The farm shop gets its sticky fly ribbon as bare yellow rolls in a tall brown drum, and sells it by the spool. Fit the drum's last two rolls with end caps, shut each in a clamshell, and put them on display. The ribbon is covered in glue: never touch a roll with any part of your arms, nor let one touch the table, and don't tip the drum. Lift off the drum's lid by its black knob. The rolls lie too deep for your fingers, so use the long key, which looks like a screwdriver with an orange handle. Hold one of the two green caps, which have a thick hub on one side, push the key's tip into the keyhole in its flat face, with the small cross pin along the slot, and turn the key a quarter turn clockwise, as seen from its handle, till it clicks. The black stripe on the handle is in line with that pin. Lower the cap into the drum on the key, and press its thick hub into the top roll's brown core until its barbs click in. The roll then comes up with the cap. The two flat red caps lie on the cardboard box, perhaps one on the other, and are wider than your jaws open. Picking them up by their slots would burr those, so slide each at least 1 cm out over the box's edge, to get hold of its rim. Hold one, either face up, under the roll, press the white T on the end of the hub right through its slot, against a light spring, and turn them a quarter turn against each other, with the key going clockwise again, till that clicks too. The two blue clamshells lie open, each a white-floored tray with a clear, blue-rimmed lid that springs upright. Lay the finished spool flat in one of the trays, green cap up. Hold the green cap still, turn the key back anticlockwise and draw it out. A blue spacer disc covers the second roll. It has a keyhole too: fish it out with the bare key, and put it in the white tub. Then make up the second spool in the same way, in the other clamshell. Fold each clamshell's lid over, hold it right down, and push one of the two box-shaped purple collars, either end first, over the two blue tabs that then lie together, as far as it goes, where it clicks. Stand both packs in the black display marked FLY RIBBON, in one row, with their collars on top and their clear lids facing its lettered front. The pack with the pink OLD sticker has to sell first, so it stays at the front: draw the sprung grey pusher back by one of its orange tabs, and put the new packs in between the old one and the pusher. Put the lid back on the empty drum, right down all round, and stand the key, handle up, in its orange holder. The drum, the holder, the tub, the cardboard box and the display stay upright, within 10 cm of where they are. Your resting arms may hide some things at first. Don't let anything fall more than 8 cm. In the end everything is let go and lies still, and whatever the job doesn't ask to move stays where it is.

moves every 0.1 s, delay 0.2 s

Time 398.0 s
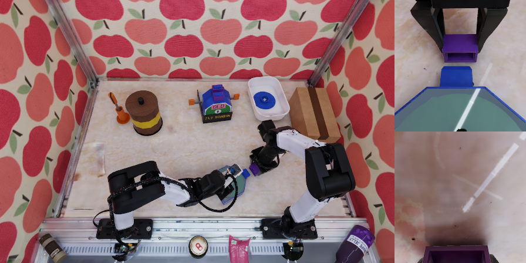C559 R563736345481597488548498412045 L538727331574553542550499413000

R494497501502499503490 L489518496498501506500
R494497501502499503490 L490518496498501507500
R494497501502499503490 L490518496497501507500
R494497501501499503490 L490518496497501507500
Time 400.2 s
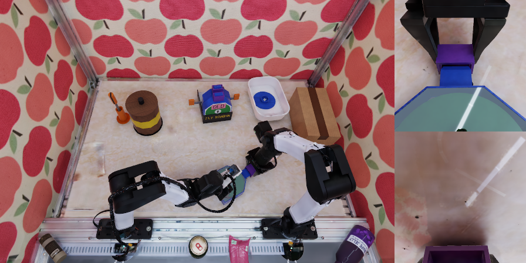C559 R558735344477597489549501413045 L538727331576551541548499412000

L486531494494500513500
L486531493494500513500
L486531493494500513500
L485531494494500513500
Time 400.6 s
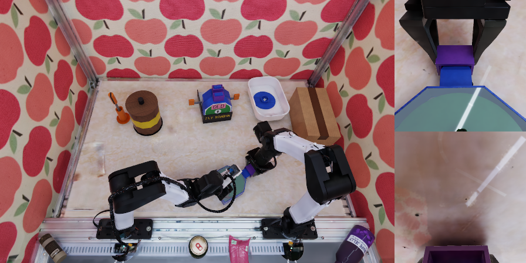C559 R557735343477597489548501412045 L538727331576551541548499412000

L485531494494500513500
L485531493494500513500
L485531493494500513500
R499500500 L485531493494500513500
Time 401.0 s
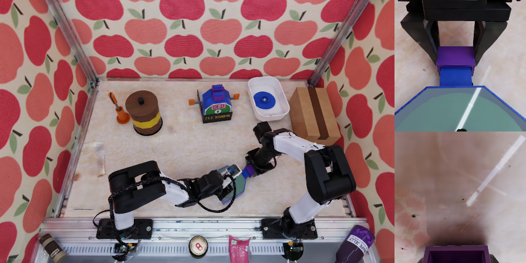C559 R557735343477597489547501412045 L538727331576551541548499412000

R498500499 L485531493494500513500
R494500498 L485531493494500513500
R491499496500501501490 L485531493494500513500
R488499494 L485531493494500513500
R485500493 L485531493494500513500
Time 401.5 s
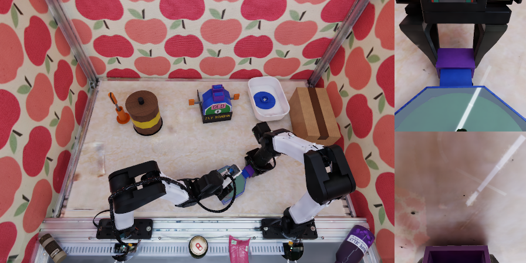C559 R556735343477597489548501412045 L538727331576551541548499412000

R489500496 L485531493494500513500
R490500497 L485531493494500513500
R491500497 L485531493494500513500
R490499497 L485531493494500513500
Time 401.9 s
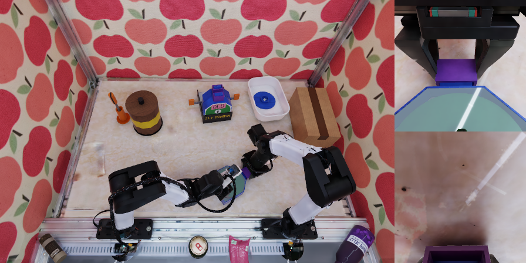C559 R552735340477597488548501412045 L538727331576551541548499412000

R492500498 L485531494494500513500
R493500498 L485531493494500513500
R492500497 L485531493494500513500
R490499496 L485531493494500513500
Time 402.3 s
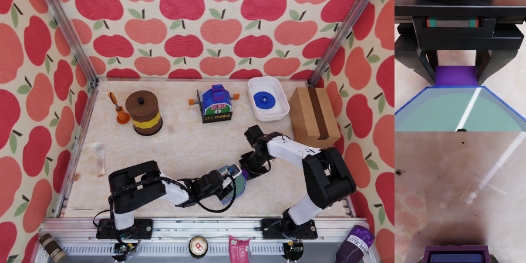C559 R550735339478597489547501412045 L538727331576551541548499412000

R489500495499499502490 L485531494494500513500
R488500493498498503490 L485531493494500513500
R488500493497499504490 L485531493494500513500
R488500493497499504490 L485531493494500513500
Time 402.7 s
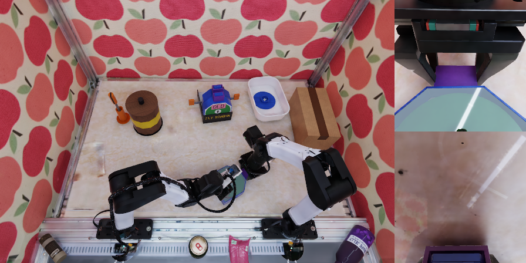C559 R551735339480598491547501412045 L538727331576551541548499412000

R488500493497499505490 L485531494494500513500
R488500493497499505490 L485531493494500513500
R488500493497499505490 L485531493494500513500
R488500493497499505490 L485531494494500513500
R488500493497499505490 L485531494494500513500
R488500493497499505490 L485531493494500513500
R495500497499499502490 L483529493494500514500
R503500501500500499490 L482528492493500516500
R502500500 L481517492493500517500
R500500499500500500490 L480506492493500517500
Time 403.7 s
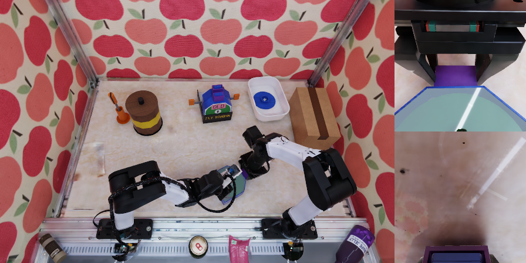C559 R551735339481598491547502412045 L538727331576551541548499412000

R500500500 L478491496494498514500
R501500500500499500490 L479475502496496509500
R501498506503496500490 L467471517498490504500
R501495511505494500490 L459465531502484497500
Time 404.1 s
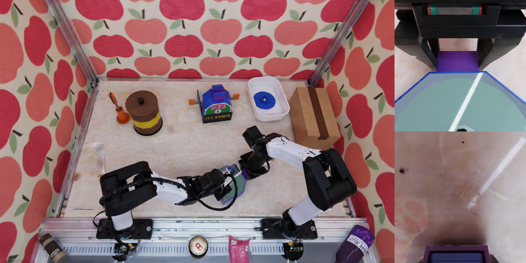C559 R551735339481598491547502412045 L534727330569561538548500412000

R502488525512489501490 L452462541505480492500
R503480538518485501490 L451459545507478489500
R502468556526480501490 L460457551509478487500
R503459571533478501490 L467456555511478486500
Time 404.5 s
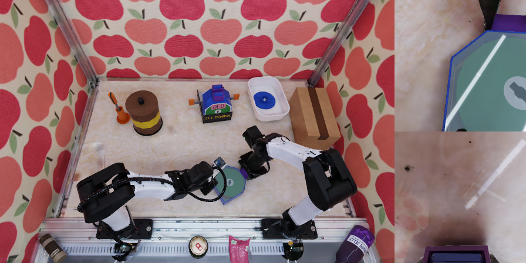C559 R550735340480598492552504415045 L516726337557569545560502420000

R503452578538477499490 L476460560511478487500
R502448579540476499490 L483462563512479487500
R501443578543475496490 L491462568513479486500
R501438580546476495490 L498462574514479486500
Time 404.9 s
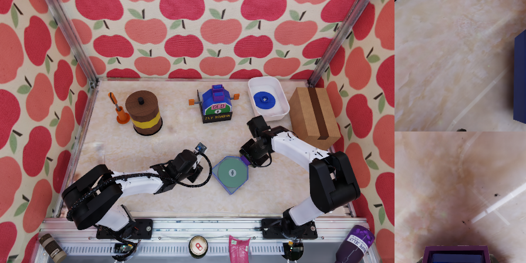C559 R551726354478597511567523429045 L501725351546568557576503435000

R500434578550477492490 L503459578516479486500
R501430579554478491490 L503456580518478486500
R502429575557480488490 L501457580518478487500
R503430570558483486490 L499458579518477487500
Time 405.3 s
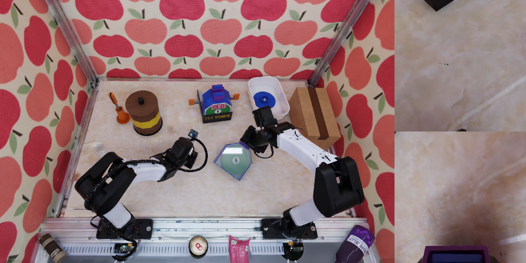C559 R551715370475590537581540458045 L495728368534567566587504451000

R505436560558487483490 L497458579517477488500
R506438554558490482490 L496459579517478489500
R506441548560494481490 L497459573517480489500
R508444544560498479490 L497461566516481490500
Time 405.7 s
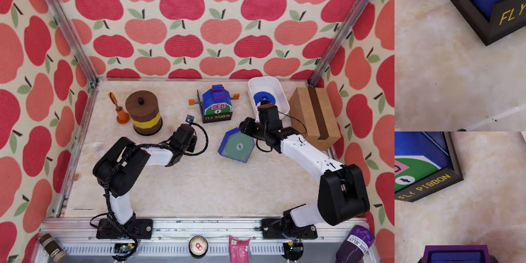C559 R550705382472570565591542493046 L492729387521564574595505469000

R508454536558502479490 L500461552515485491500
R509462529554505479490 L502460542515489492500
R508475524545506483490 L504460530514492492500
R509485519535507486490 L505461523513495493500
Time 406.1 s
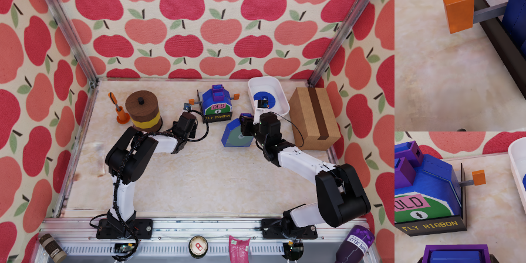C559 R550700390475540588596522517046 L489729402511560579598505483000

R510491514523507492490 L506461521513495493500
R510495510514506496490 L507460520513496493500
R509495506509506499490 L507460520513496492500
R508498505506505499490 L508460520513496492500
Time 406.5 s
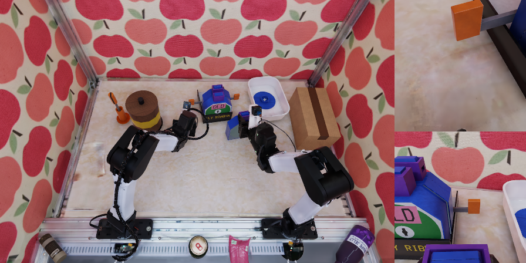C559 R550702394478519596598504521046 L489729404509560580599505485000

R508497505505505500490 L507464518512497493500
R507497505504504500490 L505471513509498494500
R507497505504504500490 L503480507506499496500
R507497505504504500490 L502487503504499497500
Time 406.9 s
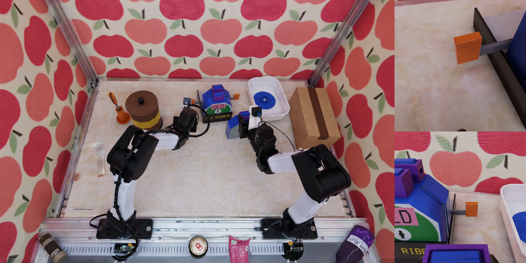C559 R550702394479517596598503521046 L490724408509554584599502488000

R507497505504504500490 L501490502503500498500
R507497505504504500490 L501491501
R507497505503504500490 L501493500
R505497503502503500490 L501495499
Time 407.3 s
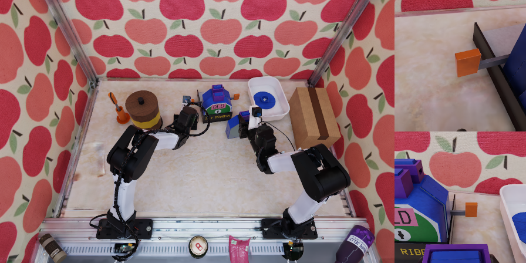C559 R550702394480516597598502520046 L491721409509551586599500490000

R503498502 L501498499
R502497502
R501498502 L501503498
R501498501 L500503499
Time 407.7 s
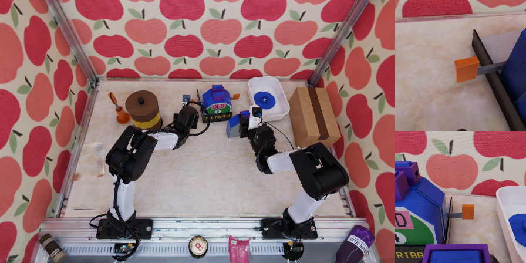C559 R551702395482514597598502518046 L491719409510549587599499490000

R500498501 L500503499
R500498501 L500503499
R500498501 L501503499
R500498501 L500503498
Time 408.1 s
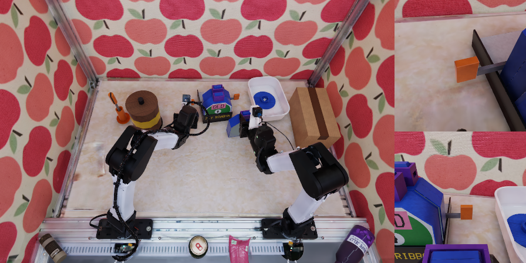C559 R552702395483514597598502517046 L491719409510549587599499489000

R500498501 L500502499
R500498501 L500502499
R500498501 L500503499
R499498501 L500502499
R499498501 L500502499
R499498501 L500502499
R500498501 L500502499
R500498501 L500502499
R499498501 L499502499
R499498501501500500516 L500502499
R500498500501500500516 L500502499
R500498500501500500515 L499502499
L499502499
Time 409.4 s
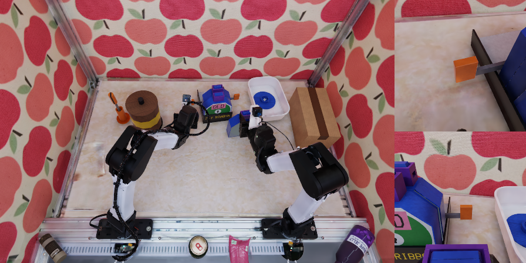C559 R552702395483514597599502517052 L491719409510549586599499489000

L500502499
hold
R499502499499499500500
R500506499498499500500
R500513497491499498500
R500521496484499496500
R500521494473499494500
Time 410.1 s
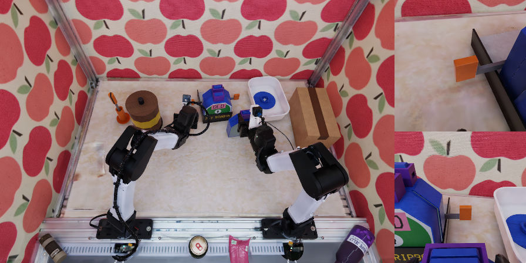C559 R552702395483515597599502517060 L491719409510549586599499489000

R501515492466500494500
R502511491463500494500
R503512489461500494500
R503514489468500495500
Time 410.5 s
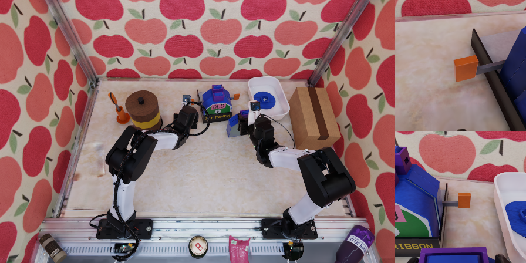C559 R552702397485532594599500516060 L491719409510549586599499489000

R502512490476500496500
R502514488483499498500
R501513489488499499500
R501512490492499500500
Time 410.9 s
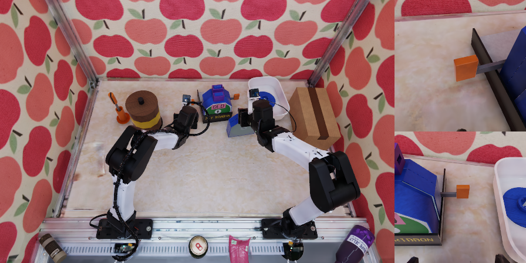C559 R552699399487551585599499515060 L491719409510550586599499489000

R500509491494500500500
R499506493496500501500
R499505494496500501500
R498504495497499501500
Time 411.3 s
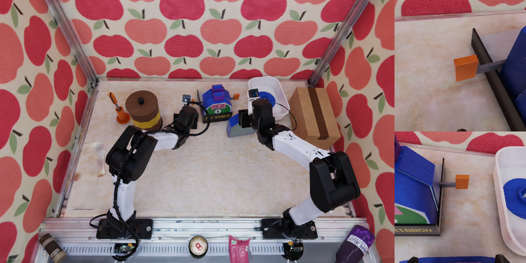C559 R552701398488556582599499515060 L491719409510550586599499489000

R498502496
R498499498
R499498499
R499497500
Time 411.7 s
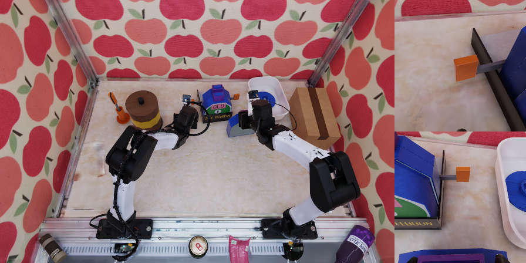C559 R552702396488559580599500516060 L491719409510550586599499489000

R499497500
R500497500
R500497500
R500497500
R500497500
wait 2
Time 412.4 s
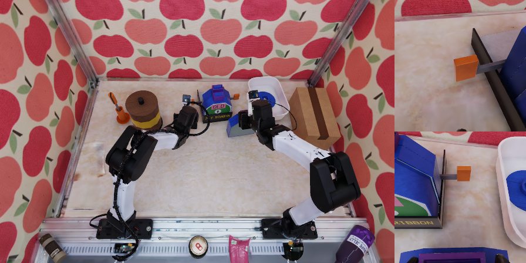C559 R552702396487559580599500516060 L491719409510550586599499489000

hold
hold
R500500500500500500460
R500500500500500500460
R500500500500500500460
